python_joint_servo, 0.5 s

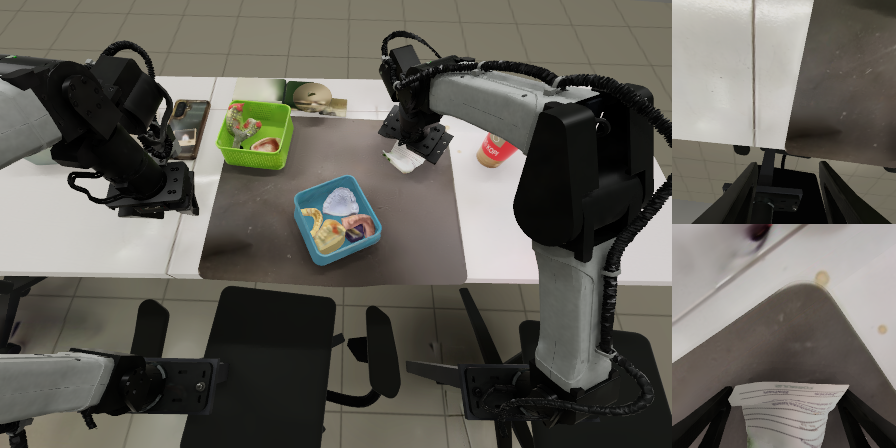R joints 23 137 110 -50 21 56, 493 -167 17, 33 -24 -91, -58 -81 1, 94. L joints -7 90 69 -69 0 -15, 269 278 109, -1 0 -100, 13 -99 -1, 55. Camera 59 8 546, 40 0 -92, 2 -100 1
right.servo_j([0.393, 2.389, 1.920, -0.876, 0.359, 0.975])
right.gripper.move(0.094)
left.servo_j([-0.123, 1.578, 1.211, -1.211, -0.003, -0.255])
left.gripper.move(0.055)

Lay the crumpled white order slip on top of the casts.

right.servo_j([0.391, 2.399, 1.936, -0.893, 0.352, 0.974])
right.gripper.move(0.087)
left.servo_j([-0.123, 1.578, 1.211, -1.211, -0.003, -0.256])
left.gripper.move(0.054)
